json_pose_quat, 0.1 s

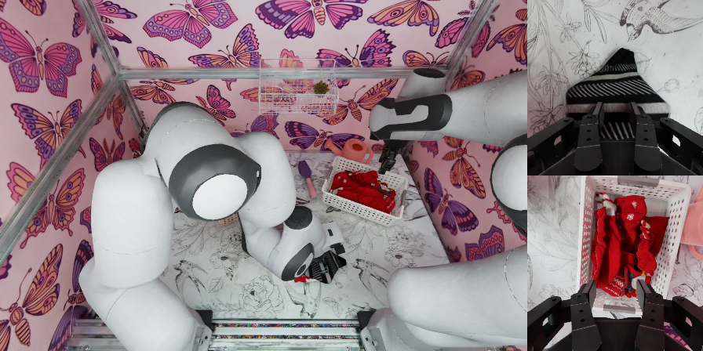R 463 -331 232, 0 -1 -100, 95 -31 0, 46. L 212 -127 35, 6 -34 -94, -98 -19 0, 30. Camera -136 61 890, 64 1 -77, 1 -100 0
{"right": {"position": [0.463, -0.331, 0.232], "rotation": [0.003, 0.810, 0.587, -0.001], "gripper": 0.046}, "left": {"position": [0.212, -0.127, 0.035], "rotation": [0.112, 0.760, -0.627, 0.133], "gripper": 0.030}}

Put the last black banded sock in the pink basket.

{"left": {"position": [0.212, -0.127, 0.036], "rotation": [0.113, 0.760, -0.627, 0.132], "gripper": 0.027}}
